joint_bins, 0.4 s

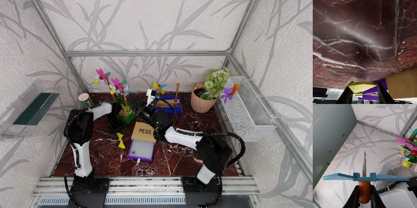R joints 50 93 56 64 -6 75, 301 73 408, 50 74 45, 50 18 -85, 17. L joints -14 118 82 -70 16 -43, 292 185 44, -34 -21 -92, 52 -85 0, 34. Camera -134 -61 878, 65 0 -76, -1 -100 0

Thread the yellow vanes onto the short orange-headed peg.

128 129 128 128 128 127 0 128 128 128 128 128 128 0
